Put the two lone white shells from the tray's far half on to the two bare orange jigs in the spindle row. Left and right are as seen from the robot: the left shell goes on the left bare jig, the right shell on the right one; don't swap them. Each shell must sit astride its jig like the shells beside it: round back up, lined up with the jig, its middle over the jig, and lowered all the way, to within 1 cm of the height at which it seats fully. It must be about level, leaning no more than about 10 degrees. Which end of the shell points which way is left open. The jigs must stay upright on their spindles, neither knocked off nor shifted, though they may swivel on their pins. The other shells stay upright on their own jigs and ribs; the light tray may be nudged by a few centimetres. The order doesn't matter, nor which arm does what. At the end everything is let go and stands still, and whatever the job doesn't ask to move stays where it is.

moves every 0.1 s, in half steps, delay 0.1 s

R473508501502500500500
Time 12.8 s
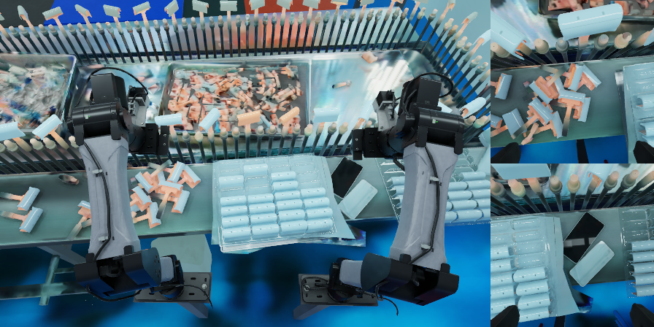C559 R579651352502589546600498499092 L442652355503588547600498498092

R448516503504498501500
R425522504508498502500
R424514499514504502500
R428508500520508501500
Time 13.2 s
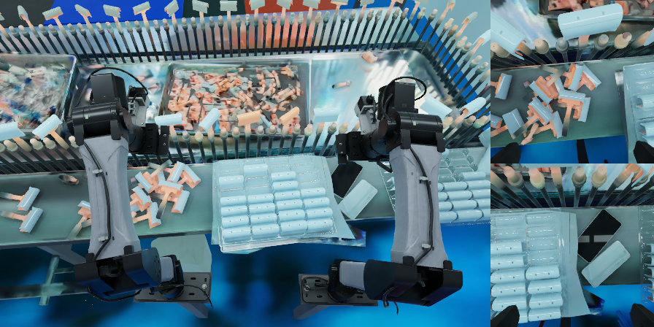C559 R569656352497590544600500506092 L442652355503588547600498498092

R458498504518512501500
R459500508520514501500
R454504511520514503500
R434512508522508503500
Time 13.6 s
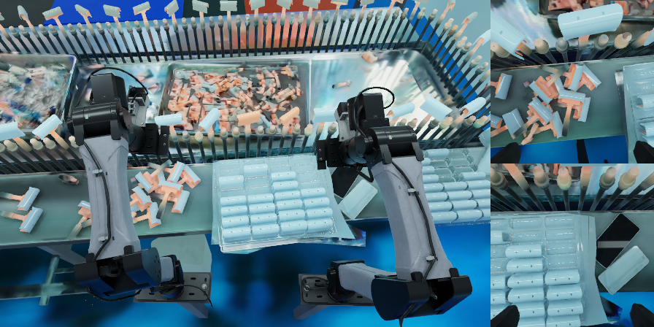C559 R558660351496588548600501507092 L442652355503588547600498498092

R456502510520510503500
R458500512522512503500
R451500512526512504500
R436510508525508506500
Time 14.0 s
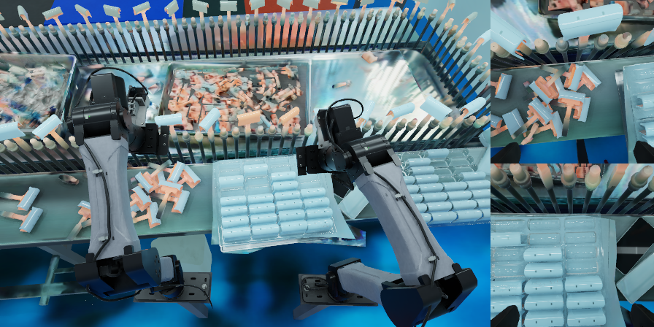C559 R547665351494585552600501510092 L442652355503588547600498498092

R456500510523510506500
R459498516525512506500
R450500518527512507500
R434510514525508508500
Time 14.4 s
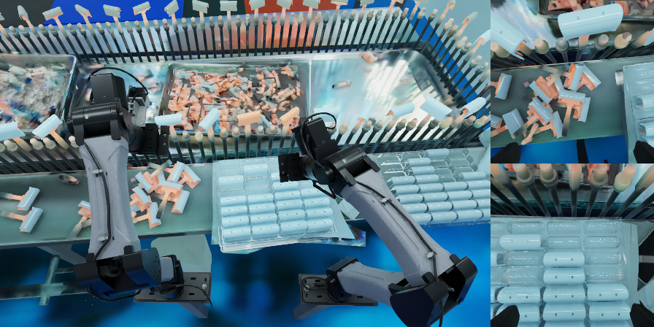C559 R536669351492582556599502512092 L442652355503588547600498498092

R455500515523510508500
R456502520523512508500
R449512522521510505500
R431526520519508505500
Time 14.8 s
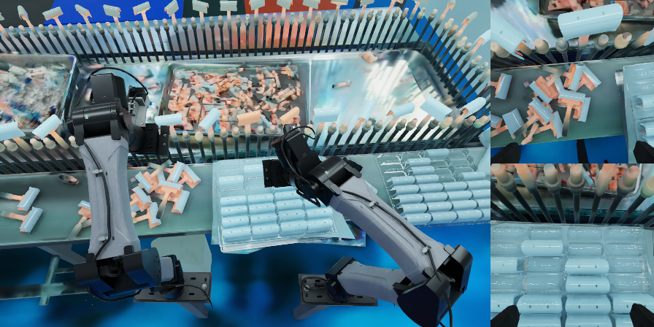C559 R526672350488577562599504514092 L442652355503588547600498498092

R451518521517508504500
R451516523519510507500
R447514524519510507500
R431526522519508507500
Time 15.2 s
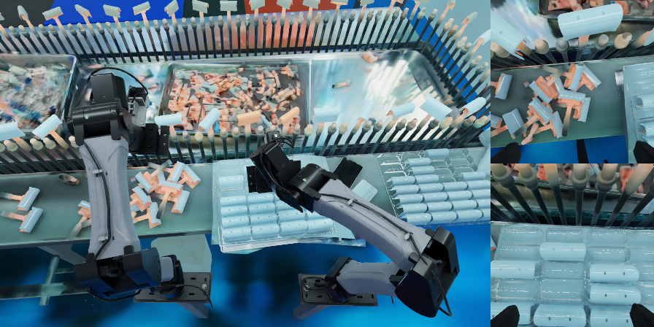C559 R516678351486574565599504516092 L442652355503588547600498498092

R449520520515508506500
R453520523515510506500
R452514525515512506500
R447522524513510505500
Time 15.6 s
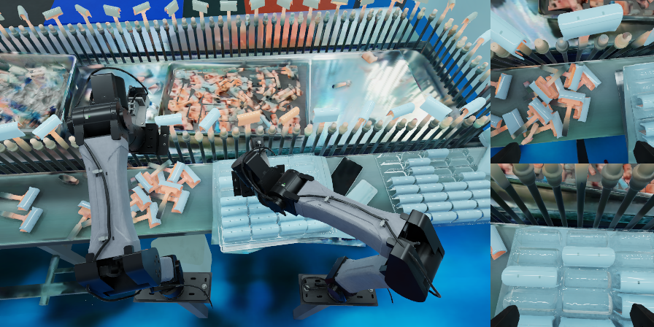C559 R507684352485572568598505517092 L442652355503588547600498498092

R453518521511510505500
R467502523511510505500
R474494522511510505500
R476490523511508505500
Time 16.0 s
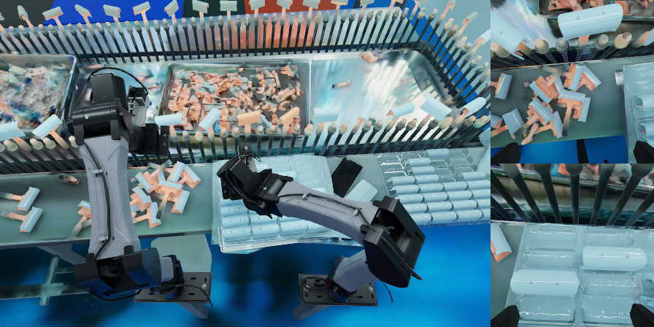C559 R500691353486572568599504516092 L442652355503588547600498498092

R475488525511508507500
R475484525511508507500
R476482523511508507500
R476480523511508507500
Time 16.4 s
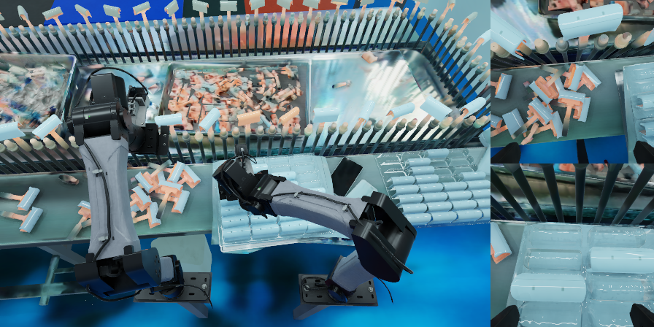C559 R498694354486572568599504516092 L442652355503588547600498498092

R476482521511508505500
R478482521511508505500
R483480518511506505500
R489476518511506505500
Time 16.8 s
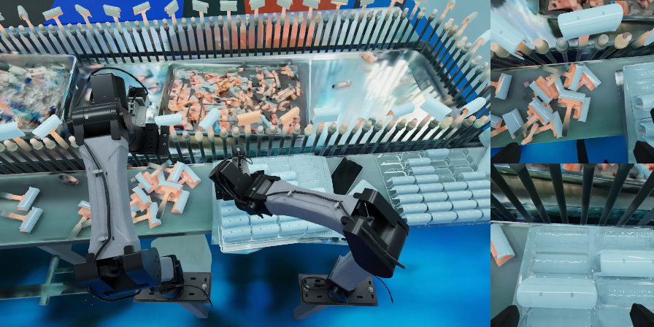C559 R495695355486572568599504516092 L442652355503588547600498498092

R492472516511506505500
R492474515509506504500
R494476515510506502500
R494476515510506502500
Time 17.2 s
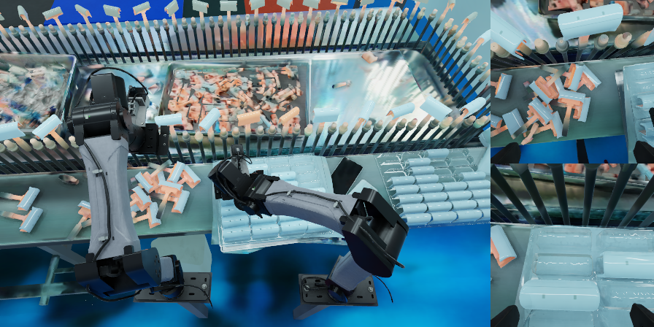C559 R495695355486571569599505516092 L442652355503588547600498498092

R495478513507506504500
R496486509505504503500
R497494503
hold
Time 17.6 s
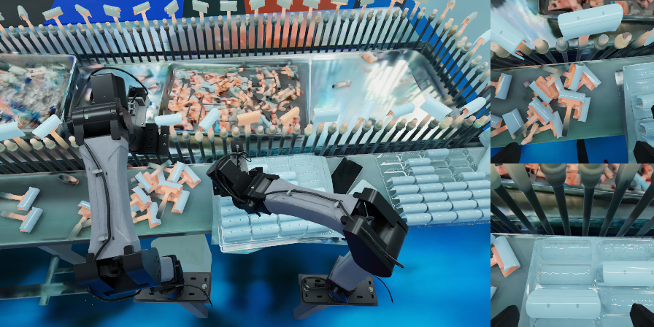C559 R494692357486568572599506514092 L442652355503588547600498498092

hold
hold
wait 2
R489504503499500498500
R478506505
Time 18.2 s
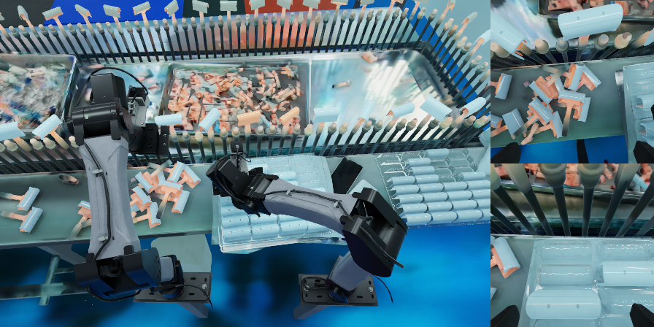C559 R494692357486568572599506513092 L442652355503588547600498498092

R481512503
R494516499495500495500
R505518497496502493500
R504516499496502493500
